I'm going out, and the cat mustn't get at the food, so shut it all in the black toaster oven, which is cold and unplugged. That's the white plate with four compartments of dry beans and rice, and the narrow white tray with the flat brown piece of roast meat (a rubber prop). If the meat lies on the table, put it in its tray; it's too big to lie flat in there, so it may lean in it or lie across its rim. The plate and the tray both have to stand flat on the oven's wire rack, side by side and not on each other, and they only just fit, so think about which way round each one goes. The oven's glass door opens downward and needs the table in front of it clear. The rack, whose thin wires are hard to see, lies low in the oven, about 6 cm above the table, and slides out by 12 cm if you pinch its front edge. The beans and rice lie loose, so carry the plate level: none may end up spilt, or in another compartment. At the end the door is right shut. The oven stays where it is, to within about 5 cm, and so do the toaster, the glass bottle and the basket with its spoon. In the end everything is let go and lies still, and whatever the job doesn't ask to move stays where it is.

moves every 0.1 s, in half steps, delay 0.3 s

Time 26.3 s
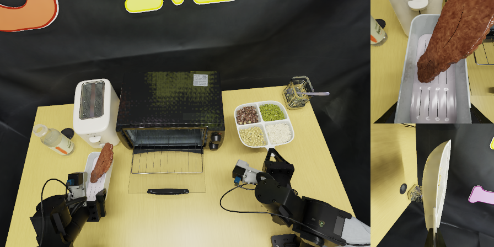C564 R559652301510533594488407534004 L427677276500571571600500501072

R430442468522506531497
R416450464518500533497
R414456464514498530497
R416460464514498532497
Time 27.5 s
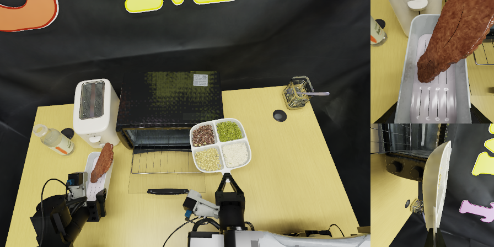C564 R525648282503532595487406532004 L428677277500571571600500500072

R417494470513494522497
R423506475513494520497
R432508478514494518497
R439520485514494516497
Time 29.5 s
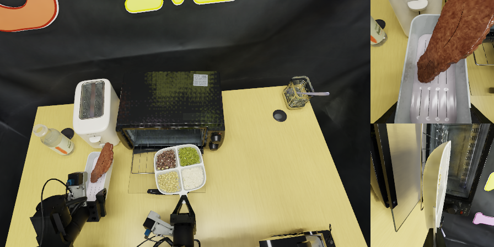C564 R497678273500532595493405532004 L428677277500570571600500500072

R482476499515496510497
R482476499515496510497
R480476501515496510497
R480474501515496510497
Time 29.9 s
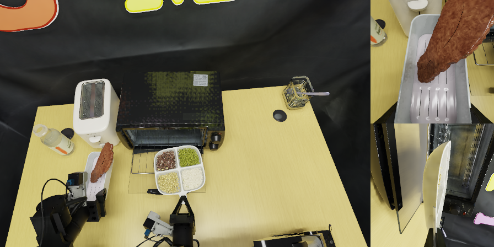C564 R496681273500532595493405532004 L428677277500570571600500500072

R482474499515496508497
R484472500513496508497
R486478500509496507497
R492486499506498503497
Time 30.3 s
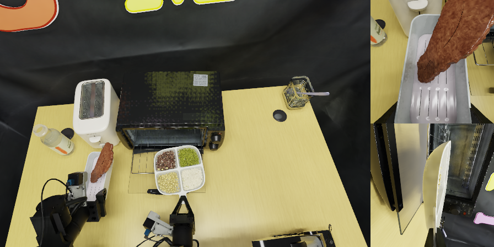C564 R496681273500531595494405531004 L428677277500570571600500500072

R498492500
R498496500
hold
hold
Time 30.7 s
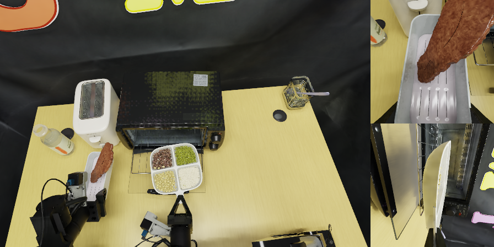C564 R494678273498526596497404526004 L428677277500570571600500500072

hold
R498502528498504498497
R494502558498510498497
R495504580499514494497
R498504599497520490497
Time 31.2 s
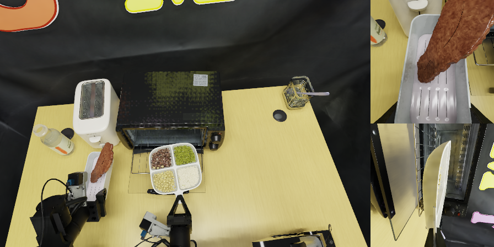C564 R493678273497526597498403526004 L428677277500570571600500500072

R500504571497512490497
R497512564497510492497
R496514570495512491497
R495520566493512491497
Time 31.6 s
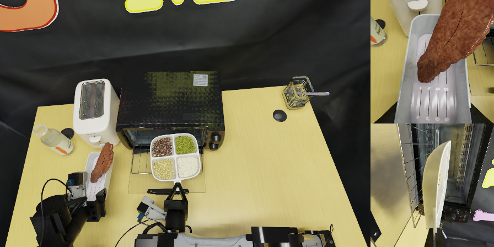C564 R492678284504526596501404526004 L428677277500570571600500500072

R499526564493512493497
R508540546493508491497
R512552528493504489497
R513552520493502489497
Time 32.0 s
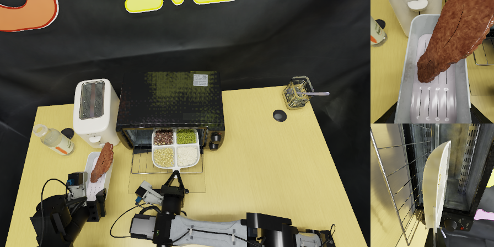C564 R491680294511527596500404527004 L428677277500570571600500500072

R517554521493504489497
R520544519493504489497
R518536515493504491497
R509516509496502497497
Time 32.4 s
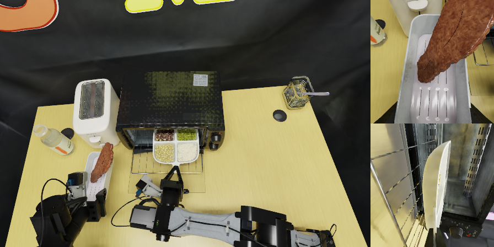C564 R490684298513527596500404527004 L428677277500570571600500500072

R503504506500502502497
R503504506500502502514
R503504506500502502509
R503506506500502502521
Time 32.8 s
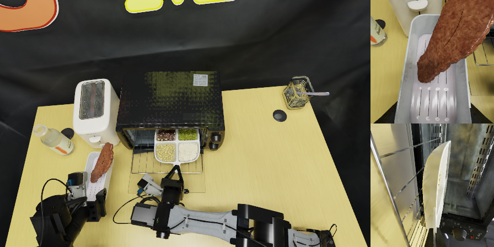C564 R491686299514527595499404527004 L428677277500570571600500500072

R503514505495502503514
R501514504494500503507
R503514505494500501500
R501508476490500497500
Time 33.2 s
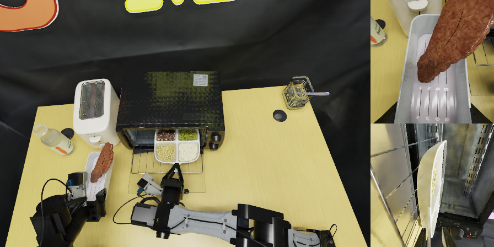C564 R491685299514524596499403525024 L428677277500570571600500500072

R498502445489498494500
R484496425491498509500
R474496412493496521500
R499500437486490528494
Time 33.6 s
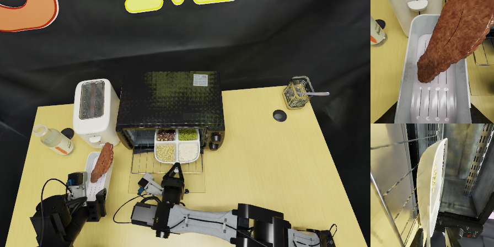C564 R492684299516525595496404526027 L428677277500570571600500500072

R529502470477484533494
R552512487470476514491 L526502500
R553510493468468499494 L552504501500498498490
R547522495469466490492 L568506502499492496490
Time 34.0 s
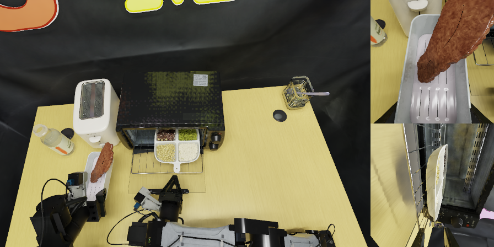C564 R490685288509530595504405530023 L428677277500570571600500500072

R549536493470464484494 L560508502499478496490
R540530491472468486500 L544510506496470497490
R534520491473468492500 L535504511500464498490
R526514489476470499500 L531498512504466499490
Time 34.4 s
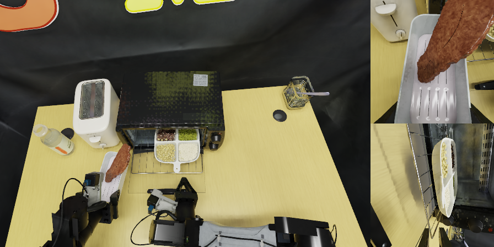C564 R498687288493542591513410542012 L441677276508571570599500489072

R524514489478472501500 L529496512506470499490
R520514489480476499500 L520496513506472499490
R512510488484482498500 L504494513508476499490
R508508487486482500494 L503494510506480501490
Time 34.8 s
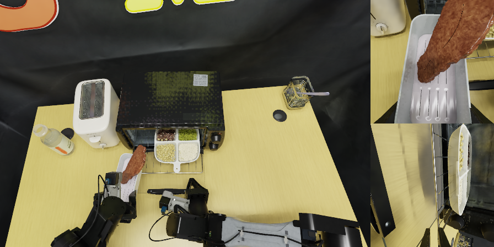C564 R503690288484551585507415552011 L451679276506573568600499493072

R508506489487484504494 L505496509506484503490
R511504491487486504500 L509496507506486503490
R509502491490486503505 L503500506503488505490
R508502489490486503505 L501498508506488503490
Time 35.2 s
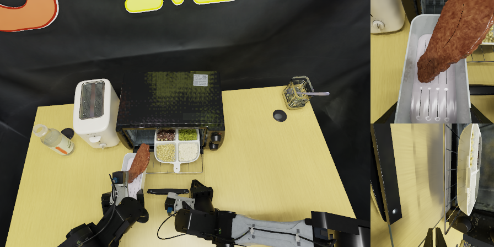C564 R506693288477557579503419559003 L456680277501573568600498500072

R508502489492488503505 L503498508506488503490
R507502491491488505505 L503498506505490505490
R505500491491488505500 L501498506505490505490
R503500490494490503500 L495496507505490505490
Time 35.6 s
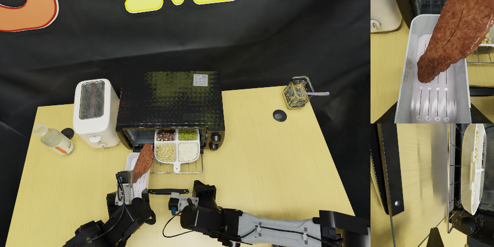C564 R507693288474560576502422562001 L459680277500574568600498502072

R501498490495492503500 L489498509505490505490
R501498492496492501500 L487498508505492505490
R501498492496492501500 L487498506503492506490
R501496492496494501500 L487498506503494506490
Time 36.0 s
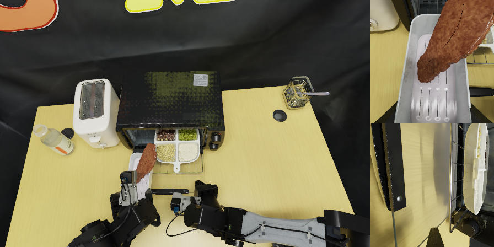C564 R508694288472561574501423564001 L462680277500573568600498502072

R501496494498496502500 L487500506503494506490
R501498496 L487500504503494506490
L488502502501496504490
L492502501
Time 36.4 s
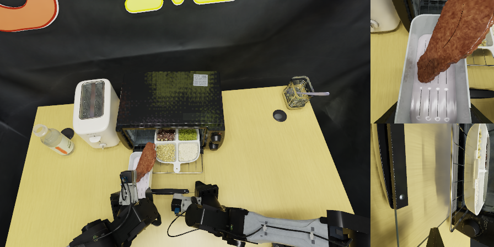C564 R508694287470562573501424565001 L462680278499573569600498504072

L494502499
L496504497
L498502498
hold
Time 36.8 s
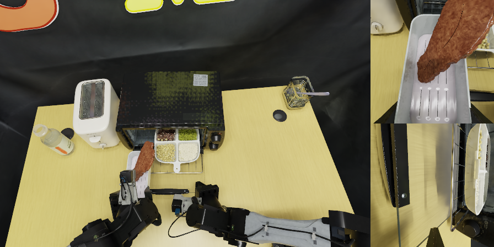C564 R508694287469562572500424565001 L461679278497572570600499505072

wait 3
L497512520498502502490
L497522538494504501490
L498524556494506503490
L502526559491510507490
L506522559493514507490
L509514562495514505490
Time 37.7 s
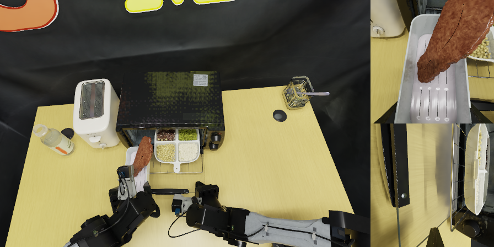C564 R508694287469562572500424565001 L460679283496571571600497509072

L511504566496514501490
L512498570498512500490
L513498562498512500490
L508502558500508500490
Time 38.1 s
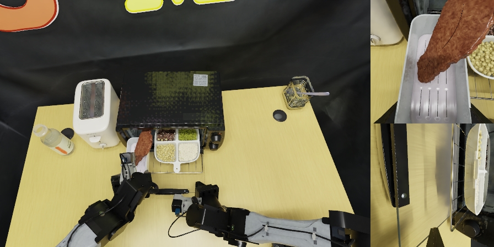C564 R508694287469562572500424565001 L458683292494572569600499509072

L499522532498506502490
L495542509495506503490
L494540499494506503490
L493538491491504505490
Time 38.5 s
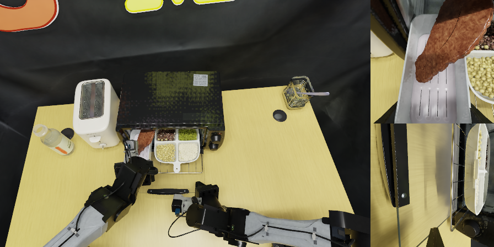C564 R508694287469562572500424565001 L459684302497573568600499506072

L498520498495502503490
L503506505500500502490
L503506505500500502521
L503506505500500502521
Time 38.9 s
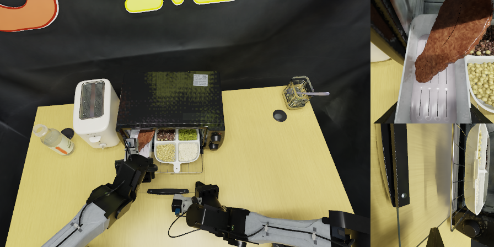C564 R508694287469562572500424565001 L459685304497572570600499505072

L501508504498500502514
L505508505
L505480493498502498500
L505448480
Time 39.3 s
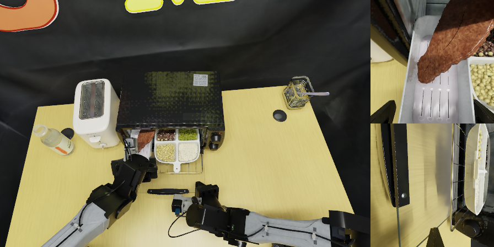C564 R508694287469562572500424565001 L459685304495571570600500506092

L502426472503502494500
L506412471509502491500
L483440461503504494500
L458470452496504497500
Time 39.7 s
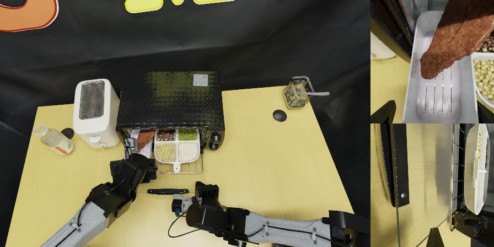C564 R508694287469562572500424565001 L458683302494574567600503506092

L459488458494506499500
L446478464498504500500
L431470462500504500500
L425470457
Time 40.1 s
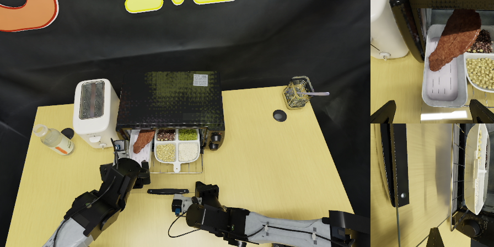C564 R508694287469562572500424565001 L455673297495572569600501506092

L439478459500510500500
L459492462496514501500
L472502468494514503500
L489506478494514501500
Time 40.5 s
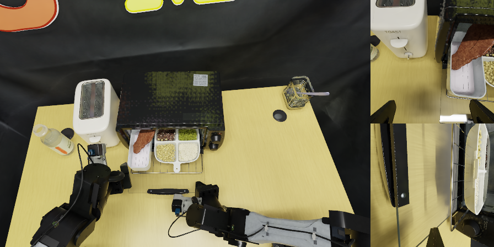C564 R508694287469562572500424565001 L441664292493570571599499511092

L493504481494514499500
L491504481494512499500
L491498481498510500500
L494496485500510498500
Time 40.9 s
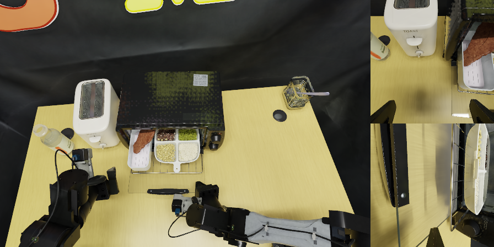C564 R508694287469562572500424565001 L435662288493570571599500510092

L496496485498510498500
L496498485498510498500
L496496487498510498500
L498492488500510498500
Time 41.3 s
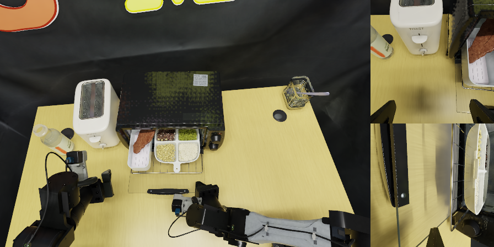C564 R508694287469562572500424565001 L432662286493571570600501510092

L503494490500510498500
L509494493500510498500
L509496493500508498500
L509496495500508498500
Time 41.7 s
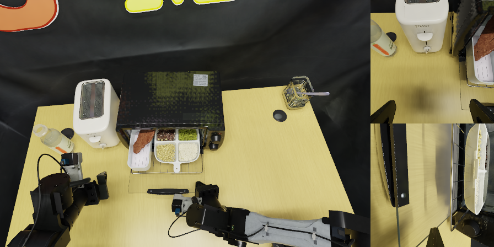C564 R508694287469562572500424565001 L429662285492571570600501510092

L509496495500508498500
L509496495500508498500
L507496495
L505498497
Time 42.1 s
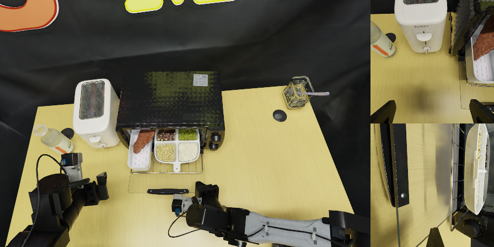C564 R508694287469562572500424565001 L429662285493571570600501508092

hold
hold
hold
hold
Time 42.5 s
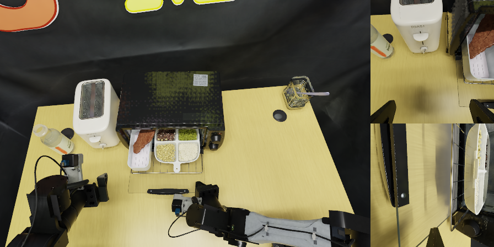C564 R508694287469562572500424565001 L430661284496571570600500505092

R488502514
R475502531
R472502542
R469506546
R470508544498494498500
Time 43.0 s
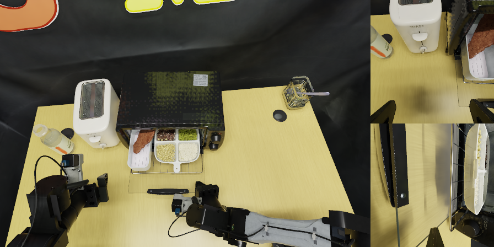C564 R508693287469562572501424565001 L430661284496571570600500505092

R470508544499492496500
R466508558499492496500
R463506574499494496500
R462504584499494496500
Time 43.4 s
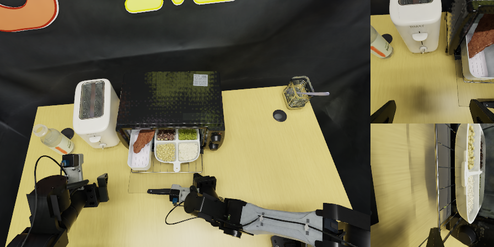C564 R506693294470561573503424565001 L430661284496571570600500505092

R459500587500494498500
R458496585502492498500
R458496585502492498500
R463496578500492498500
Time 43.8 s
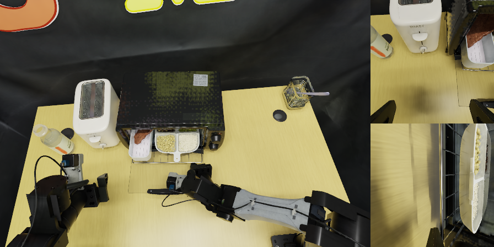C564 R504695305471563573502425566001 L430661284496571570600500505092

R468496570500492498500
R473498565500492498500
R475500563500492498500
R479502546500494498500
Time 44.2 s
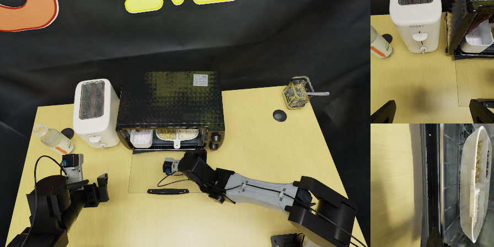C564 R501695317472563572502425566001 L430661284496571570600500505092

R482502528500494498500
R488490512502494500500
R493480509504494503500
R499470482510496503506
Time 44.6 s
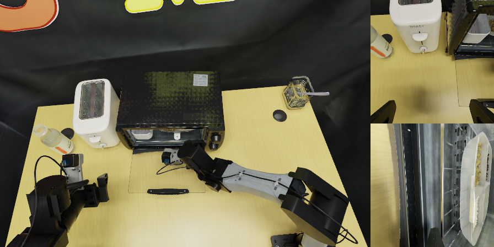C564 R500695324471563572501425566001 L430661284496571570600500505092

R504462454516496504506
R508460455518498504505
R504462440516498504511
R511472433514498502510
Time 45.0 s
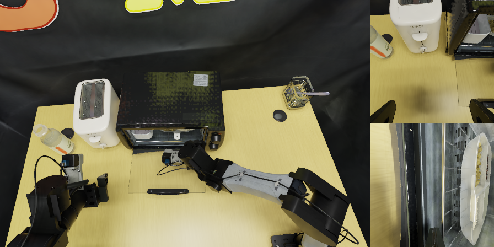C564 R500695324471563572500425566002 L430661284496571570600500505092

R515474421512500502505
R510478447510500503500
R509478449508502503518
R515484439504504501518
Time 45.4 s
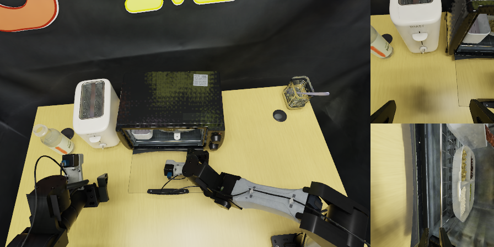C564 R502689312467555577501419558014 L430661284496571570600500505092

R515482419502502498509
R512486445
R510484447501502504520
R513488437500502502520
